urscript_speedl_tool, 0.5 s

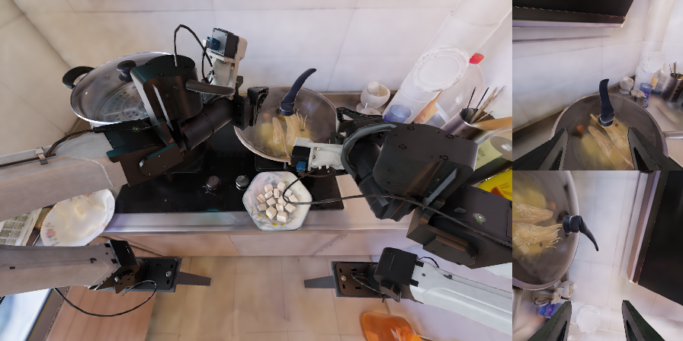R 161 266 275, -12 16 98, -9 -98 15, 54. L -12 235 353, 59 10 80, 81 1 -59, 64. Camera 569, -1 85 53, 100 1 0

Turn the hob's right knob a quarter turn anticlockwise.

speedl(in_tool([0.050, -0.061, 0.017, 0.32, -0.10, 0.32]), a=5) # right
rq_move(107) # right
speedl(in_tool([0.082, -0.045, -0.112, 0.07, 0.01, -0.01]), a=5) # left
rq_move(77) # left
